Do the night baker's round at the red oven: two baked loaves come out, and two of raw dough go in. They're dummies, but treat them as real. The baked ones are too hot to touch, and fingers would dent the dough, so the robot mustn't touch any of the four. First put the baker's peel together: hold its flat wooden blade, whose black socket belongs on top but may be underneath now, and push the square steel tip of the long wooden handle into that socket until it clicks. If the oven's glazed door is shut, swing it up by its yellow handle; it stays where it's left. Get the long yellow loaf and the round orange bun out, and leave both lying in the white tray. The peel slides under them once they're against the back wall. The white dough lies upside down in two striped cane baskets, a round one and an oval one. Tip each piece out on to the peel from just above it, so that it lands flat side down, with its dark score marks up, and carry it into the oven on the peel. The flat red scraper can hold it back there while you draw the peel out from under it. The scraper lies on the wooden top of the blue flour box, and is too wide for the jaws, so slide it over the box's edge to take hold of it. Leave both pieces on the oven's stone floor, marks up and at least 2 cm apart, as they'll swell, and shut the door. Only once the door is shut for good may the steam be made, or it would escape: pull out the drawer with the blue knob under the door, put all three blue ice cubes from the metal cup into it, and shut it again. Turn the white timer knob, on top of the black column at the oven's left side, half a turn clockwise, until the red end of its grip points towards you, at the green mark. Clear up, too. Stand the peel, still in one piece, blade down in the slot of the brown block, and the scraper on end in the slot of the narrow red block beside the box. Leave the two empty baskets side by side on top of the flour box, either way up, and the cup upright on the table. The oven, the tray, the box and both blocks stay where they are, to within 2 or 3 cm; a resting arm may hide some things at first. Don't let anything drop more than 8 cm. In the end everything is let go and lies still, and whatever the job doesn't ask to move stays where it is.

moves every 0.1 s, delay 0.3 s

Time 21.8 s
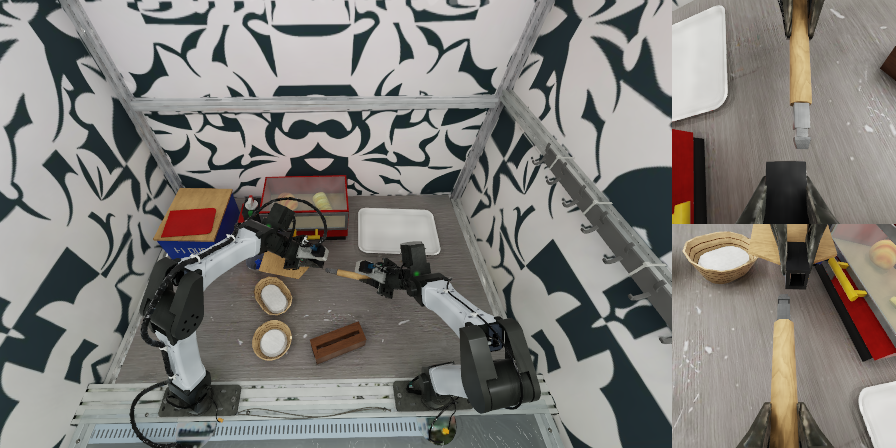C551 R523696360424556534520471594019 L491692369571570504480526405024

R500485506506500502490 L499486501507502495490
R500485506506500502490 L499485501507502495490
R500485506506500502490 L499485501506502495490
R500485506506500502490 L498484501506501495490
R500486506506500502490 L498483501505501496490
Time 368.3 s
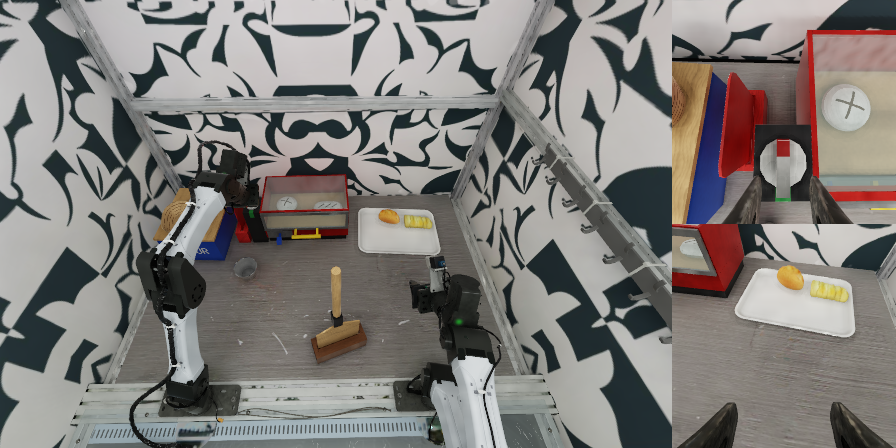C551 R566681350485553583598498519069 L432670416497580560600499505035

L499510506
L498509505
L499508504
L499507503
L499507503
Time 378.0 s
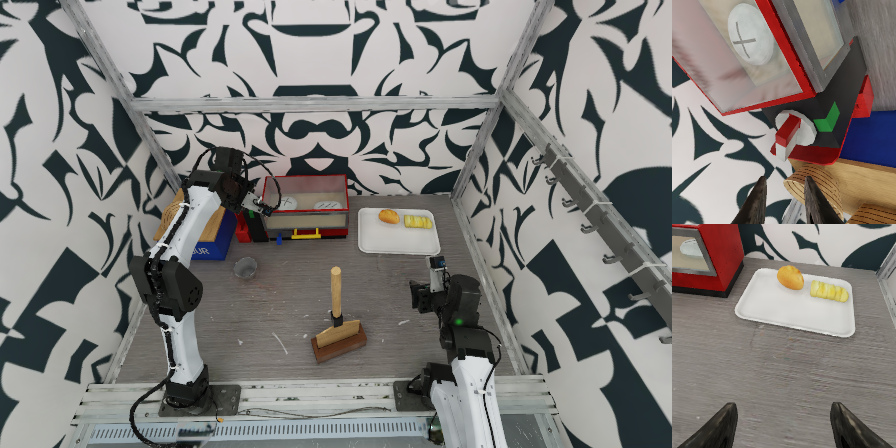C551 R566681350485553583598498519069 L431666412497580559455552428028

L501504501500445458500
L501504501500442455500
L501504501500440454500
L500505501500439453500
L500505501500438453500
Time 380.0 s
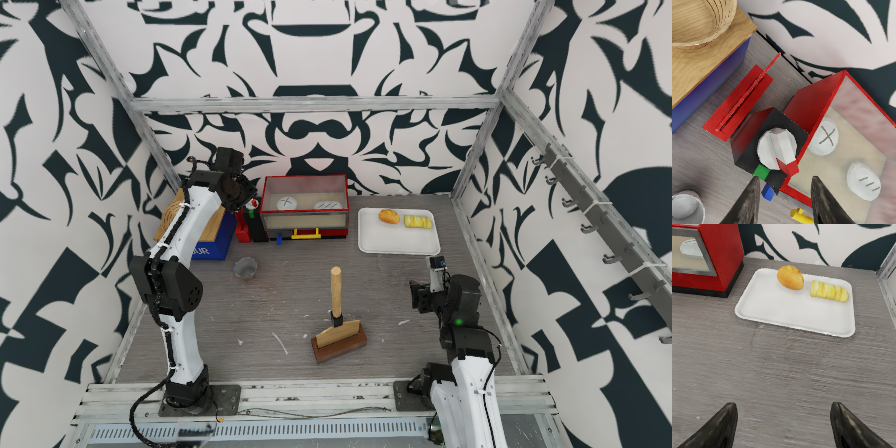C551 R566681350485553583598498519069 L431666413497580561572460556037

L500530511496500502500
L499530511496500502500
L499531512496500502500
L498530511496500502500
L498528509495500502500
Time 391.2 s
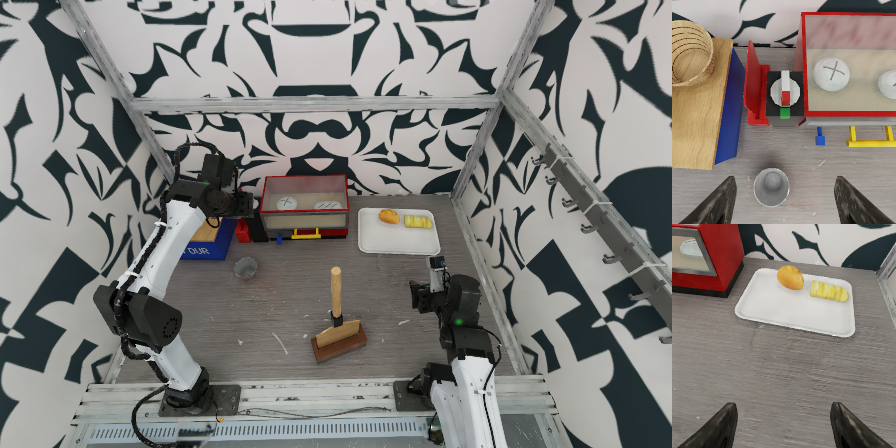C551 R566681350485553583598498519069 L433656393498580560600499506069

L499506489
L499507490
L499508492
L499509495
L499511496
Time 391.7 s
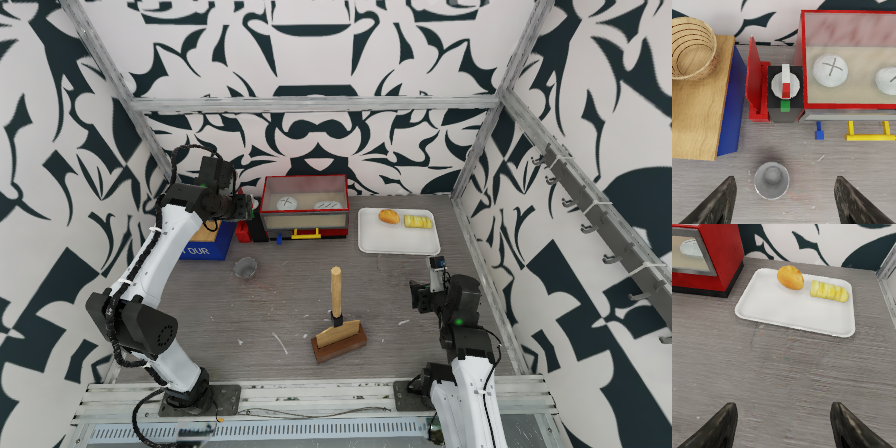C551 R566681350485553583598498519069 L433655389498579561600498506069

L499511497
L499510497
L499509497
L499509497
L499509497
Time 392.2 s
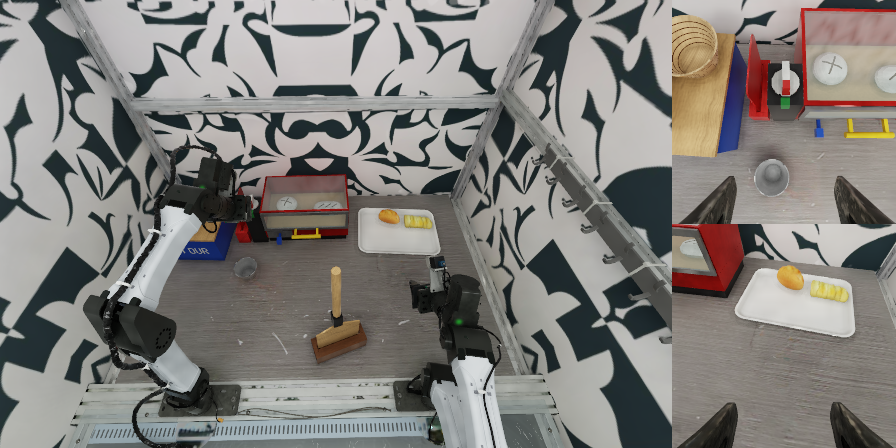C551 R566681350485553583598498519069 L433655389498579561600498506069

L499509497
L499508497
L500505499
L500502499
hold
hold
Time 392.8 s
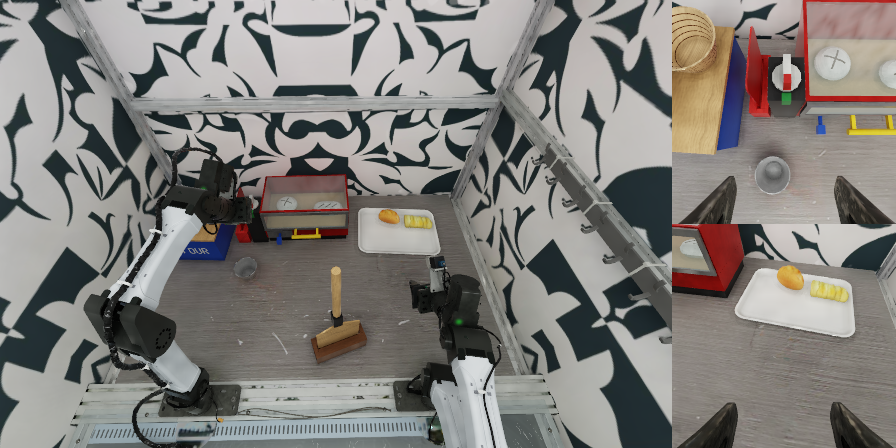C551 R566681350485553583598498519069 L433657388497581559600499506069

hold
hold
hold
hold
hold
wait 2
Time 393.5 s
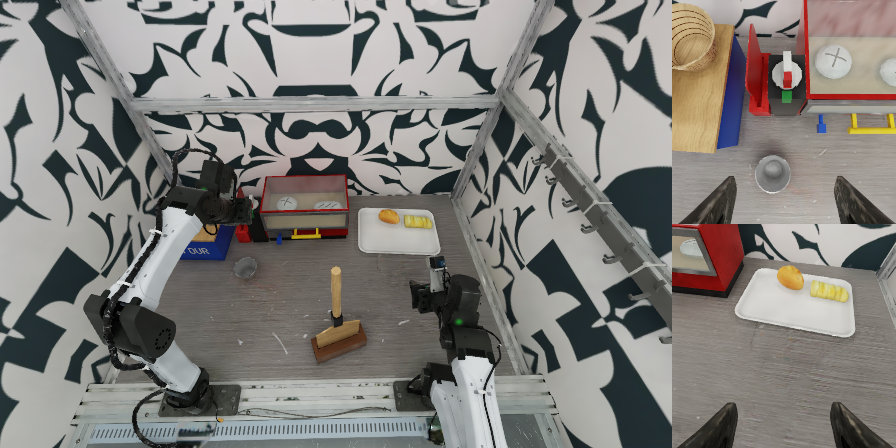C551 R566681350485553583598498519069 L433657387497581559600499506069

hold
hold
hold
hold
hold
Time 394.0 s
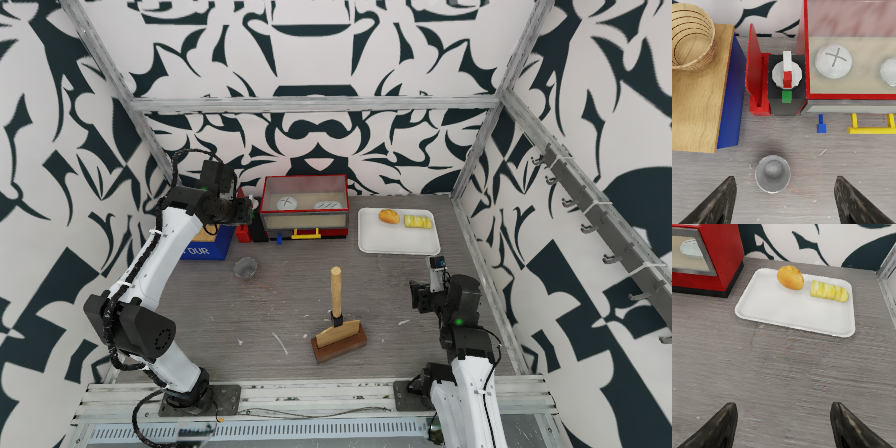C551 R566681350485553583598498519069 L433657387497581559600499506069

done
